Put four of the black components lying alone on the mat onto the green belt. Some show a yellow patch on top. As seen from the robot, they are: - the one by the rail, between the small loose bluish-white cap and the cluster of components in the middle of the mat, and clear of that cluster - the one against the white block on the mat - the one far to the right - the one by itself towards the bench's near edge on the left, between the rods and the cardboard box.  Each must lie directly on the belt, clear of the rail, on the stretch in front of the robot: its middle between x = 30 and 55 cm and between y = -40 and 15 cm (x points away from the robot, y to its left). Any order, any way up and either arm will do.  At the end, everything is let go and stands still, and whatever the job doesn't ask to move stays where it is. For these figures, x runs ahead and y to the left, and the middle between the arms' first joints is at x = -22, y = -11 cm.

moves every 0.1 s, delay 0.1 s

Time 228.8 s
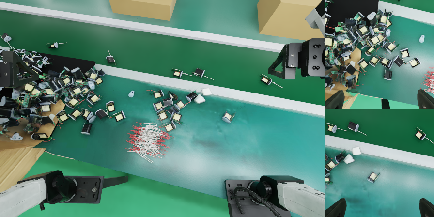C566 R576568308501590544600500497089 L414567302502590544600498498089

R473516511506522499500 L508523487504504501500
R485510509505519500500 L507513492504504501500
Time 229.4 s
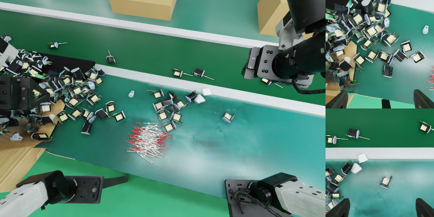C566 R562576311511589545597499477081 L416579295503590544600499496081

R485517509503518499495 L508514493505505500495
R484518509504519499495 L507517494505505500495
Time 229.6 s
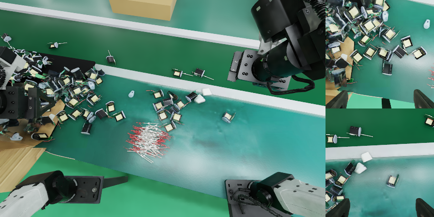C566 R558579312514589543596499472080 L417582293503590544600499494080

R475524510503520499500 L509525489503506500500
R483520507502516499500 L508515493504505500500
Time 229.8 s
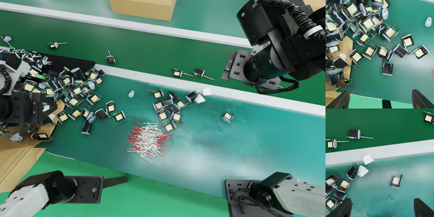C566 R554582313517589543594499465076 L417586291503590544600500494077

R485520507502517498495 L508515495504506500495
R484519507503518498495 L508518495505506500495
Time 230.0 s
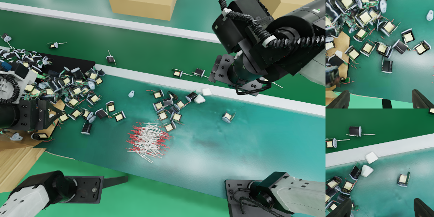C566 R550587314520589541591499459075 L418590289504590544600500492075

R476525508502518498500 L510526491504506499495
R482516508503514499500 L509516494504506499500
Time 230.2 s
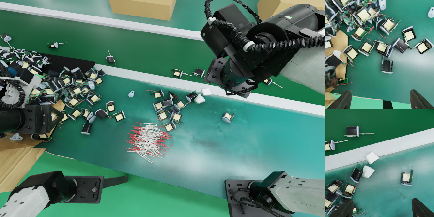C566 R548589314522589540589499454072 L418593288504590544600500491072

R483512510505515499495 L508516496504506499494
R481511511506517500495 L508519497504506499495
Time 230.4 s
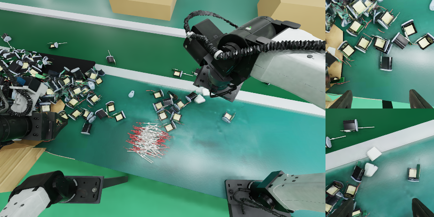C566 R543596314526590536585496447071 L419598286504590544599500490069

R474519511505518499500 L509528493503506499500
R483516507503514498500 L508517496504505499500
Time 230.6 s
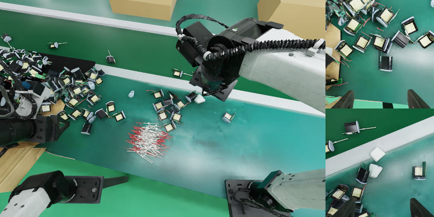C566 R539599316528589536581499442067 L419602285505590543599500488066

R486518506503514498495 L508516498504506499495
R486518507504516498495 L508519499505506499495
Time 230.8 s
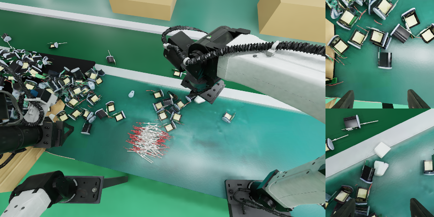C566 R535604317530589534577498437066 L420606283505590543599500487065

R480524508504517498495 L509528496503507499500
R485519505502513497500 L508519498503506499500
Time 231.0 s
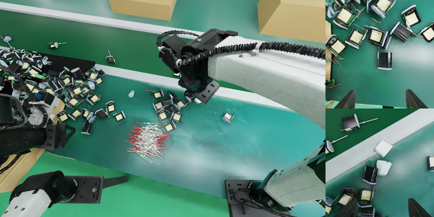C566 R532607318532589533573499431062 L421610282506590543599501486061

R491518503502512497500 L506513502504505499500
R495514504503511498500 L505510505505505499500
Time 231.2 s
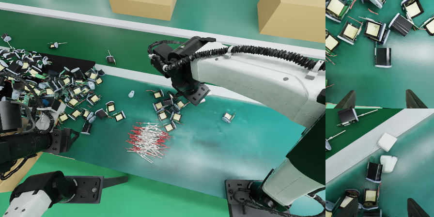C566 R528612318534589530569499427060 L421614281506590542599501484061

R495515503502510497500 L506513503504505499500
R495517502501508497500 L506511502504504498500
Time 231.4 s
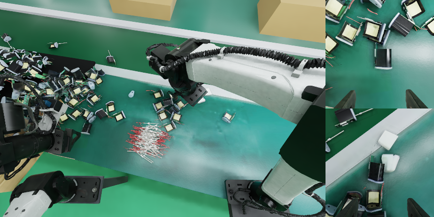C566 R527615319535589529565500424060 L421617281506590543599501483061

R495514502501507497500 L505508503504504498500
R497508501501506497500 L505505503504504499500
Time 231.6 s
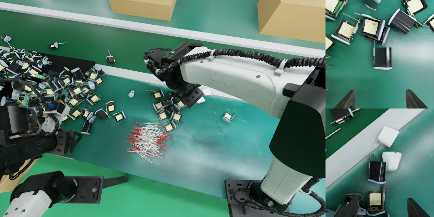C566 R527618319536589528562500422060 L421619280507590543599501483061

R498506501501504497500 L505504503504504499500
R499506500501503497500 L505503503504503499500
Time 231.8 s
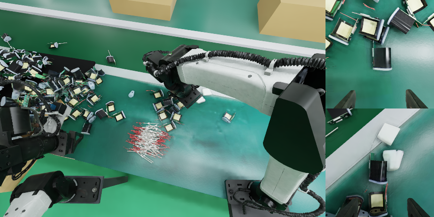C566 R526620320537589528560500420060 L422620280507590543598501482061

R501507499500502496500 L504504502503503499500
R501509498500501496500 L504504502503503498500
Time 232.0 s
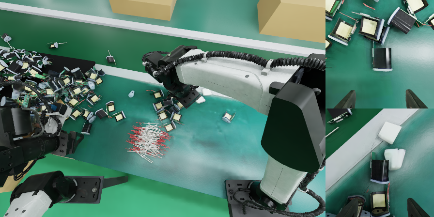C566 R525621320536589528559501419060 L422621281507590544598501482061

R502510498499501495500 L504505502502503498500
R503509497499501495500 L505503502502503498500
